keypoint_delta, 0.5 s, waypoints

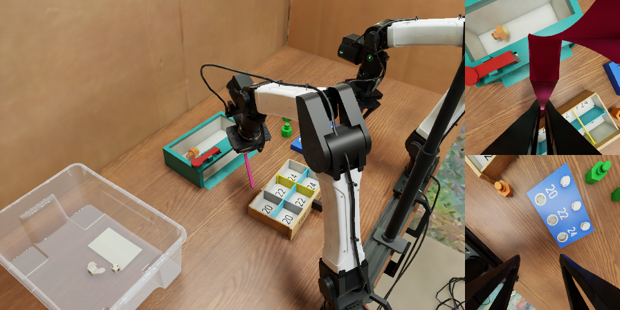R 363 642 915, -8 100 -3, -33 1 94, 59. L 32 660 771, -10 93 36, 93 -4 37, 8. Camera 779, 0 66 75, 100 0 0

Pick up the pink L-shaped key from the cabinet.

R500500500502500496499500505 L444525430542516384559515385
